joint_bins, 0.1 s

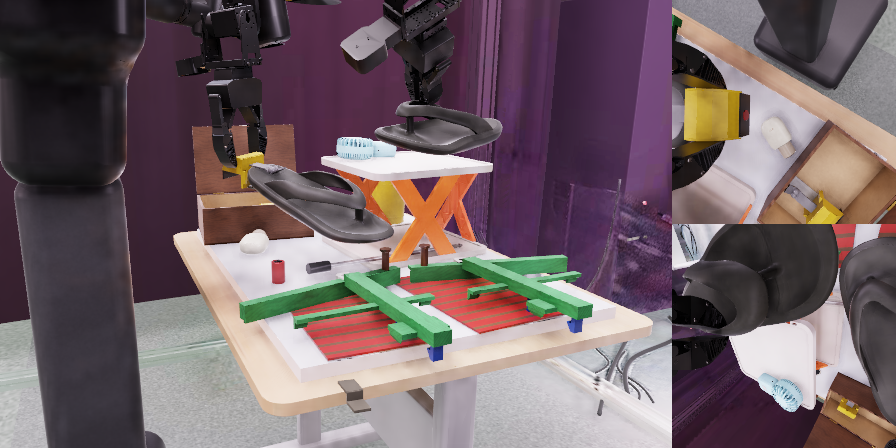R joints -71 -57 61 -102 45 -48 37, 502 -110 299, 40 57 -72, -29 82 49, 6. L joints -87 36 -95 -124 -23 -60 -82, 250 80 187, 9 0 -100, 86 50 7, 54. Camera 0 -954 336, 37 90 -24, 92 -38 0

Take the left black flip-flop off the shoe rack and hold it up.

128 126 127 129 128 125 126 0 128 128 128 128 128 128 128 36
